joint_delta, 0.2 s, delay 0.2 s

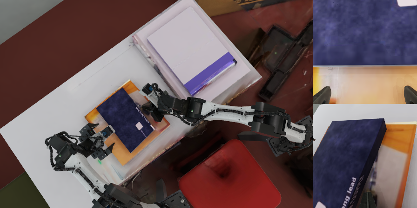R joints 48 134 97 -1 -6 31, 402 167 64, 45 65 -61, 47 -75 -46, 0. L joints 23 121 90 -66 38 108, 382 361 69, 16 -60 -78, -98 -16 -8, 94. Camera 275 182 1283, 9 -5 -99, -49 -87 0

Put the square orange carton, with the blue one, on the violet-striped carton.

R438453514376401226500 L544534566375406521500
